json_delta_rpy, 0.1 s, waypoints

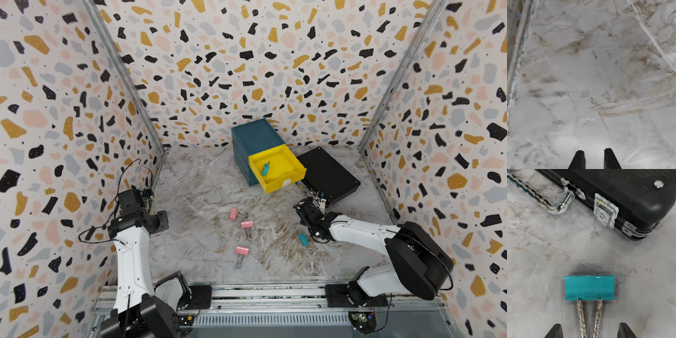R 289 -203 70, 63 -24 -74, -35 -94 0, 36. L 214 398 163, 44 12 -89, 26 -97 0, 12. Camera -123 51 877, 64 0 -77, -1 -100 -1

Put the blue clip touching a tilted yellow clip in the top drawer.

{"right": {"position": {"x": 30.0, "y": -0.2, "z": -20.0}, "grip": 0.83}, "left": {"position": {"x": 0.2, "y": 0.0, "z": 0.2}, "rotation": {"roll": 0.0, "pitch": 0.0, "yaw": -0.1}, "grip": 0.12}}
